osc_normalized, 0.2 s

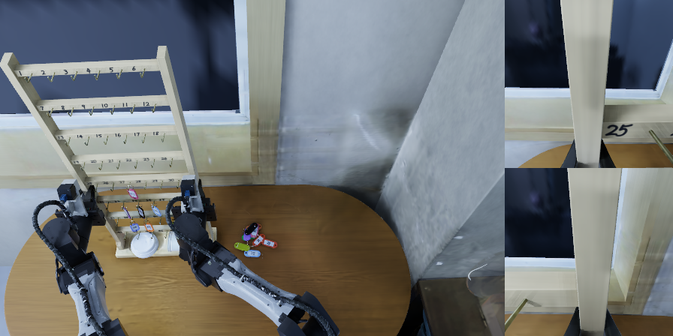R 476 156 336, 100 4 0, 4 -100 2, 14. L 466 426 328, 100 4 -2, 4 -100 1, 14. Camera -115 1 1210, 59 1 -81, 1 -100 -1

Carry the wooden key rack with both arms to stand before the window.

[0.001, -0.002, 0.000, 0.005, -0.005, 0.004, 1.00, 0.000, 0.000, 0.002, 0.000, 0.000, 0.000, 1.00]
